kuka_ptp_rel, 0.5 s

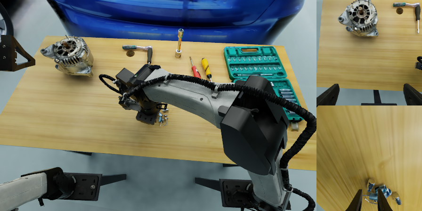R joints 54 130 103 -64 0 -20, 250 40 34, -2 -1 -100, 96 -27 -1, 24. L joints 13 78 98 -83 6 12, 279 357 316, 46 0 -89, -1 -100 -1, 94. Camera 57 -3 575, 41 3 -91, 4 -100 -2

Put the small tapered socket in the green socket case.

R: PTP_REL {A1 0.05, A2 0.13, A3 -0.04, A4 0.17, A5 0.00, A6 0.03}
R: GRIP(23.1)
